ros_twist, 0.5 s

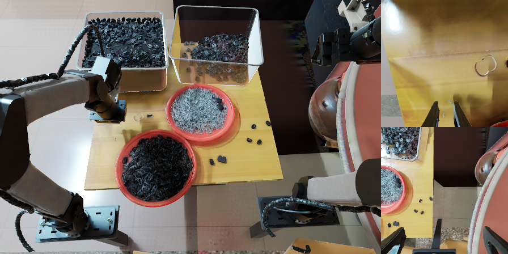R 271 -348 314, 46 -1 -89, 0 -100 1, 93. L 304 220 48, 23 1 -97, -8 -100 -3, 20. Camera -121 5 714, 50 -3 -87, -6 -100 0

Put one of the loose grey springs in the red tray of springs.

right_twist: {linear: {x: 0.000, y: 0.000, z: 0.000}, angular: {x: 0.00, y: 0.00, z: 0.00}}
right_gripper: {position: 0.093}
left_twist: {linear: {x: 0.001, y: -0.001, z: 0.004}, angular: {x: 0.00, y: 0.07, z: 0.00}}
left_gripper: {position: 0.020}
